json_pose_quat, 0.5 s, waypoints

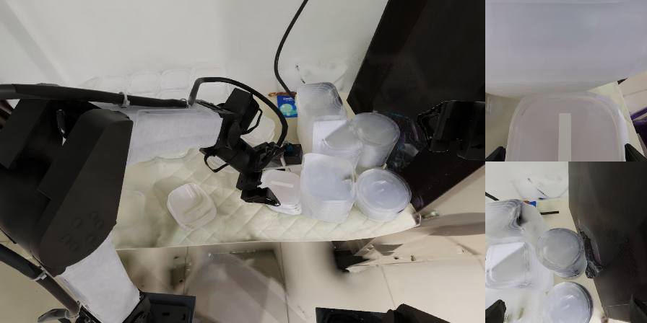R 278 -271 297, 82 2 -58, 2 -100 -2, 92. L 282 -32 74, -11 -69 -71, -99 15 1, 85. Camera 1 14 568, 57 6 -82, 8 -100 -2
{"right": {"position": [0.278, -0.271, 0.297], "rotation": [0.012, -0.888, -0.003, -0.459], "gripper": 0.092}, "left": {"position": [0.282, -0.032, 0.074], "rotation": [0.290, 0.605, -0.701, 0.242], "gripper": 0.085}}

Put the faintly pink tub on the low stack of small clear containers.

{"left": {"position": [0.283, -0.029, 0.069], "rotation": [0.285, 0.615, -0.697, 0.236], "gripper": 0.082}}
